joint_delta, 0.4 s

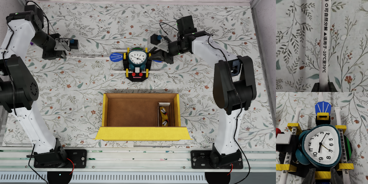R joints 15 128 91 -32 -53 -63, 425 -51 65, 1 83 -56, 100 -1 0, 24. L joints 9 126 104 -70 17 99, 421 322 65, 3 -29 -96, -100 0 -3, 10. Camera -6 11 867, 31 -1 -95, 1 -100 1

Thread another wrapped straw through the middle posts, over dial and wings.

R500500500500500500491 L468509516489528469497
